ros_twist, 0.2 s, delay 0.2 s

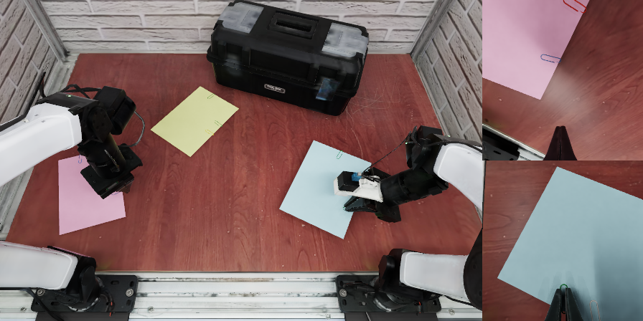R 170 -250 61, 5 55 -83, 100 -6 2, 7. L 204 246 83, -1 0 -100, 69 -72 -1, 0. Camera -118 -6 707, 53 0 -85, 0 -100 0

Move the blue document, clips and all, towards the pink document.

right_twist: {linear: {x: 0.078, y: 0.129, z: -0.001}, angular: {x: -0.01, y: -0.01, z: -0.35}}
right_gripper: {position: 0.000}
left_twist: {linear: {x: 0.000, y: 0.000, z: 0.000}, angular: {x: 0.00, y: 0.00, z: 0.00}}
left_gripper: {position: 0.000}
